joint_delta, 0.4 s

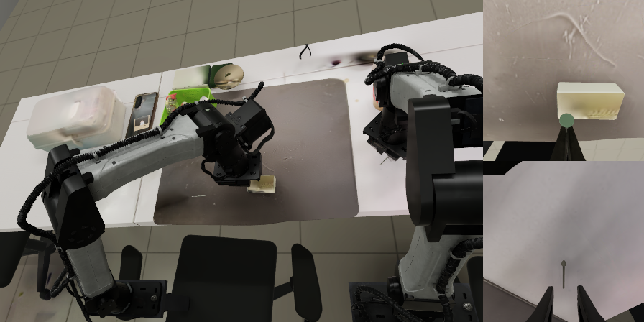R joints -2 105 65 -51 0 45, 311 -321 31, -1 0 -100, -73 -68 1, 25. L joints -50 122 96 -65 1 -47, 257 1 55, -2 1 -100, -5 -100 -1, 1. Camera -27 -189 717, 44 27 -86, 4 -96 -28

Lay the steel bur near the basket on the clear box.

R500500500500500500499 L499503483526494500499
